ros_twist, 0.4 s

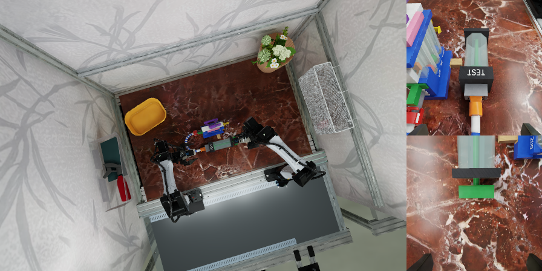R 266 -136 142, 0 22 -97, 100 -2 0, 85. L 270 179 141, -1 -87 -50, -100 1 1, 80. Camera 285 116 1378, 5 -1 -100, -27 -96 0

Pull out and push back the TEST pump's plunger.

right_twist: {linear: {x: 0.001, y: -0.012, z: 0.014}, angular: {x: 0.02, y: 0.00, z: 0.01}}
right_gripper: {position: 0.085}
left_twist: {linear: {x: 0.000, y: 0.000, z: 0.000}, angular: {x: 0.00, y: 0.00, z: 0.00}}
left_gripper: {position: 0.082}
